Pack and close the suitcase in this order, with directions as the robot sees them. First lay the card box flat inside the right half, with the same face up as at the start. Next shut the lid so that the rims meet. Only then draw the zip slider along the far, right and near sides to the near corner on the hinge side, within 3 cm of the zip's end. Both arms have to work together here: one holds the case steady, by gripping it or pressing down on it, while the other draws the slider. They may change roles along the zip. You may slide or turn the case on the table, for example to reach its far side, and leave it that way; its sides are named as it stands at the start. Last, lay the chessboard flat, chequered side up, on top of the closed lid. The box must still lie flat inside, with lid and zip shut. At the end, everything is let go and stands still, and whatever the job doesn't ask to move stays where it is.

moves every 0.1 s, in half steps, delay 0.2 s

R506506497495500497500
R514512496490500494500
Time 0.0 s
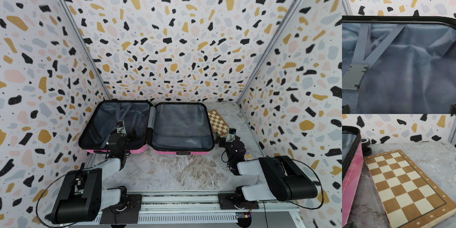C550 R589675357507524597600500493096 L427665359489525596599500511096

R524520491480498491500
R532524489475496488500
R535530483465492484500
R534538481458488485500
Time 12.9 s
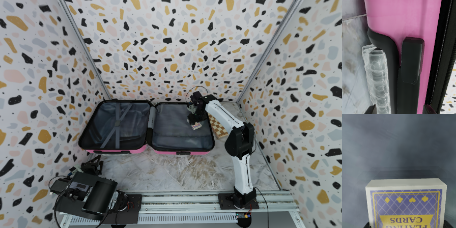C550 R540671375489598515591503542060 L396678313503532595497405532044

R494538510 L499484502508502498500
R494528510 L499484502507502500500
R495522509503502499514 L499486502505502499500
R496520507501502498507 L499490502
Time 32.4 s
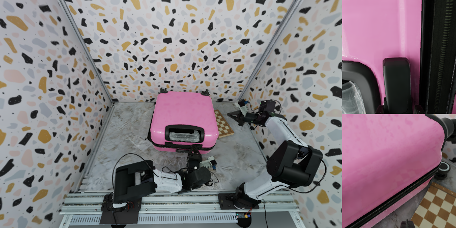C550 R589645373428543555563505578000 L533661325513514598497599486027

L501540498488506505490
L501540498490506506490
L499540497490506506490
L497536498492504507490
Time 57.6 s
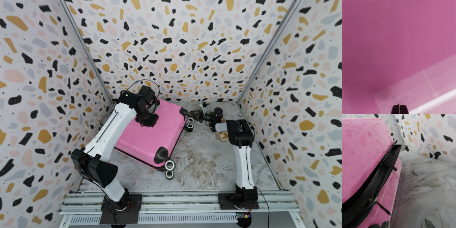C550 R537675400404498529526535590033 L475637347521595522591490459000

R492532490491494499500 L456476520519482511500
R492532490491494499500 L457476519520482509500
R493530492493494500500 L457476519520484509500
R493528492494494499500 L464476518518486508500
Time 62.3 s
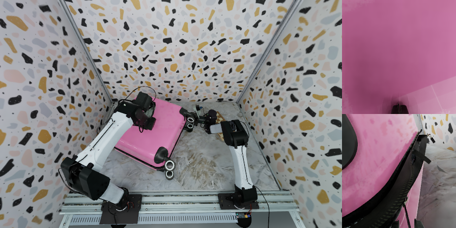C550 R525678392401497514512533593015 L470642350516592537594497467000

R499492502 L498528492488502505500
R499496502502500501495 L498528492488502505500
R500498500502500501495 L498528492490500506500
L498528492488500505500
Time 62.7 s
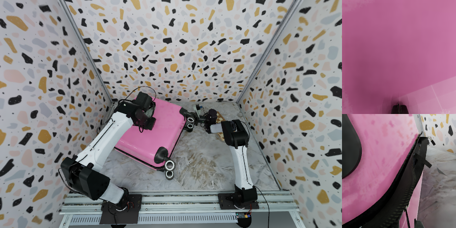C550 R525677392401497514512532594014 L470642350516592537594497467000

L498528492488502505500
L498528492488502505500
L498528492488502505500
L498528492488500505500
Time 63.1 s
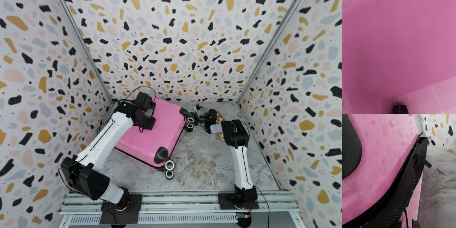C550 R525676392401497514512532594010 L470642350516592537594497467000

L498528492488500505500
L498528492488500505500
L498528492488500505500
R499504502 L498528492488500505500
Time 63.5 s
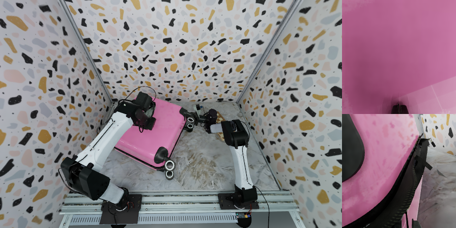C550 R525676392401497514512531594010 L470642350516592537594497467000

R499504502497500501489 L498528492488500505500
R500506500497500501489 L498528492488500505500
R500506500498500499495 L498528492488500505500
R500506500498500499495 L498528492488500505500
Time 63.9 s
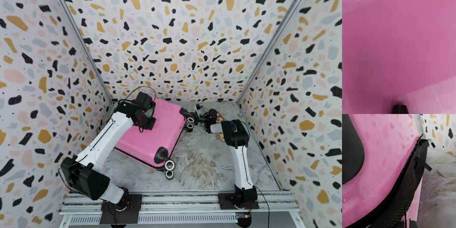C550 R525675392401496514512531594005 L470642350516592537594497467000

R500506500498500499495 L498528492488502505500
R500506500 L498528492488500505500
R500506500 L498528492488500505500
R500506500 L498528492488500505500
R500506500 L498528492488500505500
R500506500 L498528492488500505500
R500506500 L498528492488500505500
R500506500 L498528492488500505500
R500506500 L498528492488500505500
R499506497 L498528492488500505500
R499506497 L498528492488500505500
R499506497 L498528492488500505500
R499506497 L498528492488500505500
R499506497 L498528492488500505500
R501506498 L498528492488500505500
R501504498 L498528492488500505500
R504506493497502501495 L498528492488500505500
R510510487496504500495 L498528492488500505500
R517512475495506501495 L498528492488500505500
R523514465493508500495 L498528492488500505500
R522518458490508501495 L498528492488500505500
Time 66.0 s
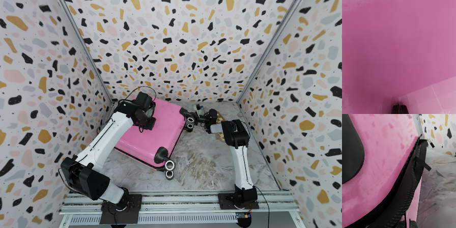C550 R526675392401497516514531594005 L470642350516592537594497467000

R519520451488508500495 L498528492488502505500
R511520446487508502495 L498528492488500505500
R504520442486508501495 L498528492488500505500
R496520440483508502495 L498528492488502505500
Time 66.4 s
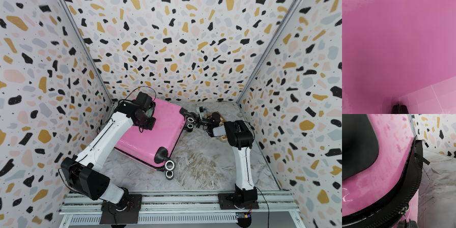C550 R530675388403496524522531593005 L470642350516592537594497467000

R490520438481508501495 L498528492488502505500
R482520436480508502495 L498528492488500505500
R476520438478508501495 L498528492488500505500
R470520436478508501495 L498528492488500505500
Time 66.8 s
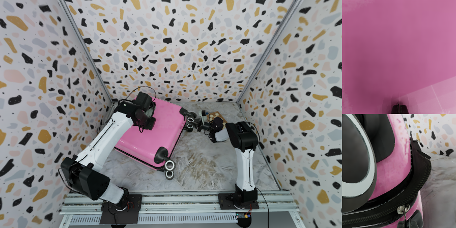C550 R533675381406496534531531590005 L470642350516592537594497467000

R464520435479508500495 L498528492488500505500
R459520435479508500495 L498528492488500505500
R455520434479508500495 L498528492488500505500
R453520433481504496495 L498528492488500505500
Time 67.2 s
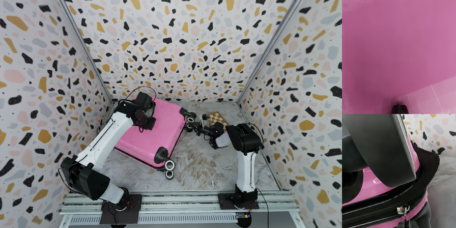C550 R532675375411498545542533585005 L470642350516592537594497467000

R450520431482502494495 L498528492488500505500
R447520425485498489495 L498528492488500505500
R443522418487496486495 L498528492488500505500
R441524410493486480495 L498528492488500505500
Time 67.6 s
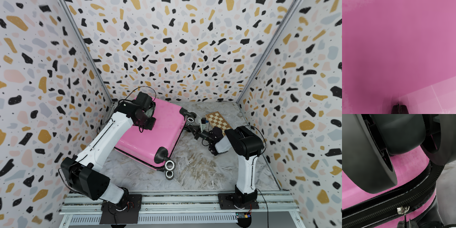C550 R530675369417501555552535578005 L470642350516592537594497467000

R441524403495476476495 L498528492488500505500
R440526400499466474495 L498528492488500505500
R441526398504460473495 L498528492488500505500
R441526394510454471495 L498528492488500505500
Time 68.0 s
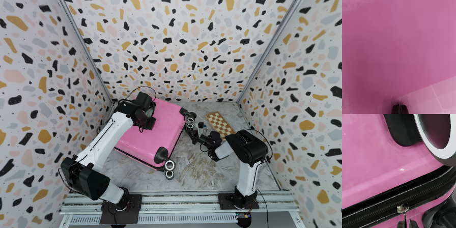C550 R526676360419508558557531576005 L470642350516592537594497467000

R441526387514448471495 L498528492488500505500
R439526379521444473495 L498528492488500505500
R437524373524442475495 L498528492488500505500
R437522370526442476495 L498528492488500505500
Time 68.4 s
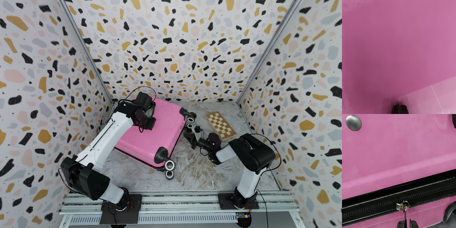C550 R522676352415515551553518583005 L470642350516592537594497467000

R438522369526444478495 L498528492488500505500
R439520370525444480495 L498528492488500505500
R440518372526446483495 L498528492488500505500
R447516381524446486495 L498528492488502505500
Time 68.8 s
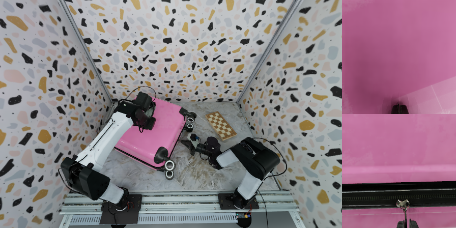C550 R517676340410517540541499591005 L470642350516592537594498467000

R453514387521446492495 L499528490488502505500
R457514396519446495495 L502528489488502505500
R461514401515448497495 L502528489488502505500
R468514416510456499495 L502528489488502505500
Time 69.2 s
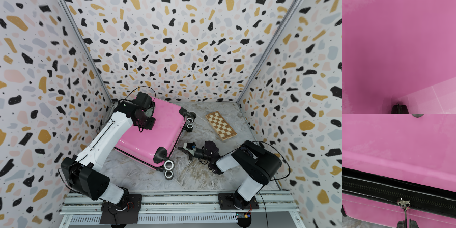C550 R511676329406518528525482595005 L469642350515591537594498467000

R473514424507460500495 L502528489488502505500
R474514429504462500495 L502528489488502505500
R477514436502466501495 L502528489488502505500
R479514437502468501495 L502528489488502505500
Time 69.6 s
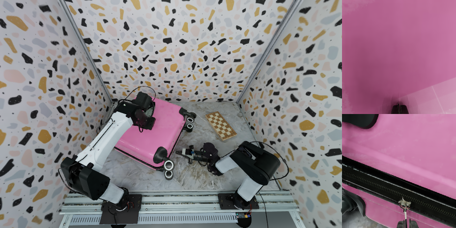C550 R508676323403517518513474596005 L469642350515591538594498467000

R481514441502470501495 L502528489488502505500
R483514446500474500495 L502528489488502505500
R486514452498478499495 L502528489488502505500
R489516459497480498495 L502528489488502505500
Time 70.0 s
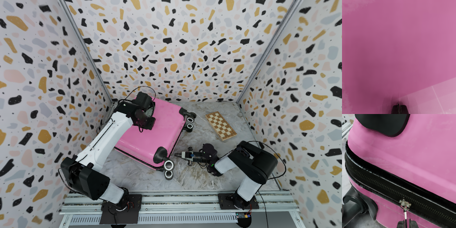C550 R507676319402515511506470595005 L469642350515591538594498467000

R492516470497486498495 L502528489488502505500
R494514478497490498495 L502528489488502505500
R497514482497490498495 L502528489488502505500
R497514482497490498495 L502528489488502505500
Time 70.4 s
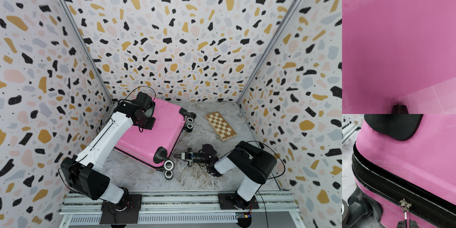C550 R506676318401515509504469595005 L469642350515591538594498467000

R495514481497490498495 L502528489488502505500
R495514481497490498495 L502528489488502505500
R495514481497490498495 L502528489488502505500
R496514484497492498495 L502528489488502505500
R496514484495492497495 L502528489488502505500
R496514484495492497495 L502528489488502505500
R496514484495492497495 L502528489488502505500
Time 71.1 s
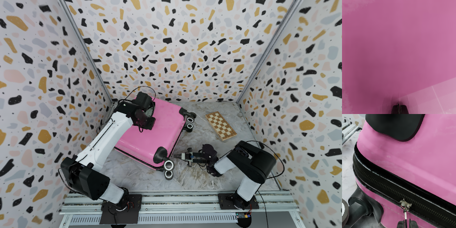C550 R506675318401514509504469595005 L469642350515591538594498467000

R496514484495492497495 L502528489488502505500
R496514484495492497495 L502528489488502505500
R497514485495492497495 L502528489488502505500
R497514485495492497495 L502528489488502505500
R497514485495494497495 L502528489488502505500
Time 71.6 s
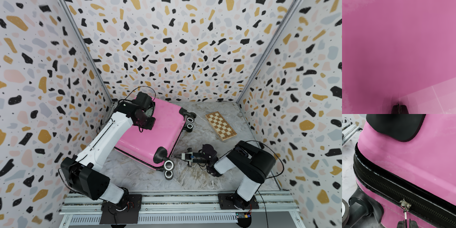C550 R506675317401514508504469595005 L469642350515591538594498467000

R497514485496494495495 L502528489488502505500
R494514478498490496495 L502528489488502505500
R491514472498488496495 L502528489488502505500
R486514460501484498495 L502528489488502505500
R481512449503482499495 L502528489488502505500
R476512438504480500495 L502528489488502505500
